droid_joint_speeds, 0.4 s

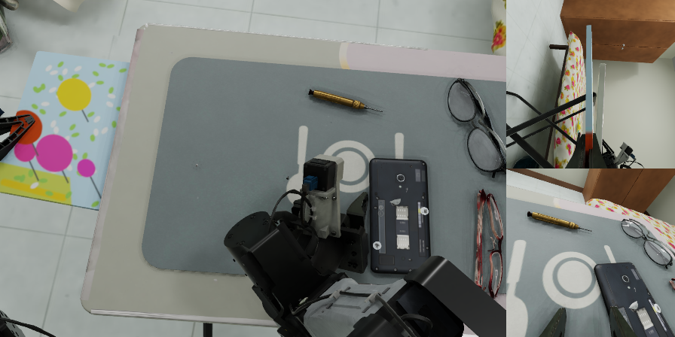R joints 57 109 35 21 59 27, 302 -68 23, 89 -22 -41, -8 -94 34, 41. L joints 51 137 50 2 87 -10, 316 382 -22, 78 -62 -6, 9 2 100, 5. Camera -1 -23 860, 35 9 -93, 25 -97 0

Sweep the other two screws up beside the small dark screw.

[0.07, 0.20, 0.42, -0.34, 0.04, 0.12, 0.55, 0.00, 0.00, 0.00, 0.00, 0.00, 0.00, 1.00]
